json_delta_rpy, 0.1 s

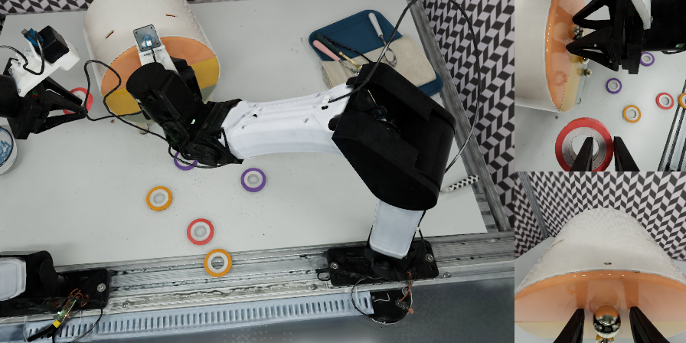R 342 76 208, 91 31 -27, 32 -95 1, 46. L 244 193 241, 29 -59 -75, -89 -46 1, 18. Camera -109 -67 713, 42 -3 -91, -9 -100 -1

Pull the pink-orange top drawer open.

{"right": {"rotation": {"roll": -0.1, "pitch": 0.0, "yaw": -0.1}, "grip": 0.44}, "left": {"grip": 0.16}}
